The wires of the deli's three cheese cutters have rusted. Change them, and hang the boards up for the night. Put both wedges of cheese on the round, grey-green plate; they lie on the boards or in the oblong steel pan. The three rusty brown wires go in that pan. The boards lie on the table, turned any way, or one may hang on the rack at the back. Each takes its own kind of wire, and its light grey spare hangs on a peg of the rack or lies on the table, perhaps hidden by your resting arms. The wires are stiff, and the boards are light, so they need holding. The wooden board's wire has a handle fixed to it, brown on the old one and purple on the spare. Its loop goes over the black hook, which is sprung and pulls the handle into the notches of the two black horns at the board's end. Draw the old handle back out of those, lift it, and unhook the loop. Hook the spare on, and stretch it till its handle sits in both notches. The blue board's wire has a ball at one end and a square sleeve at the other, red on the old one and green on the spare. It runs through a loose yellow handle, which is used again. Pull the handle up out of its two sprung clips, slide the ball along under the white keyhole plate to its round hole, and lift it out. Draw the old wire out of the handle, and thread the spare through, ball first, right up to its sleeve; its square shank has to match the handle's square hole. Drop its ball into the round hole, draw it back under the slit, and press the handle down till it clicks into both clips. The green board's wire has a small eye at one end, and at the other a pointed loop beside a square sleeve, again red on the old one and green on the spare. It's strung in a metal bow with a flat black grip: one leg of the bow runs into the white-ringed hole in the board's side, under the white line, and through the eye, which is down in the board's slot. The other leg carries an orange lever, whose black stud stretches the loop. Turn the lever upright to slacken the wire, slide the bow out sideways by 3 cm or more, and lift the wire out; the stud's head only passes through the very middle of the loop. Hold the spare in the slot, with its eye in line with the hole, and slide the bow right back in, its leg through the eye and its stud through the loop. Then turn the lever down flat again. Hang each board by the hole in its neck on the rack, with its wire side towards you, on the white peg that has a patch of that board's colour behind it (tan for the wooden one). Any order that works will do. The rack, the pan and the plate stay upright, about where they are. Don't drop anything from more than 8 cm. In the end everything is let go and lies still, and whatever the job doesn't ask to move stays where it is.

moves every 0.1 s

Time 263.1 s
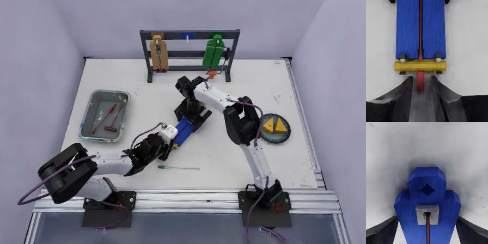C563 R502744367498600500577501437085 L482739344550560563577501437027

R499496498 L498501500
R501496501
R502496504
R501496504
R501497504
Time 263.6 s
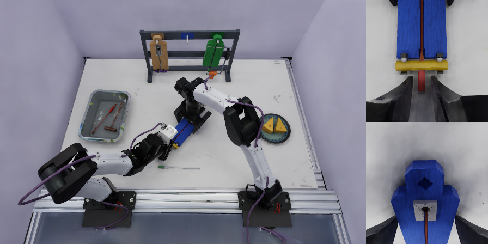C563 R502743366499600500578501437085 L482739344551559563577501436027

R500498503
R500498503
R500498502
R500499502
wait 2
R499499501500500500460 L500501500500500500472
R499499501500500500460 L500501500500500500472
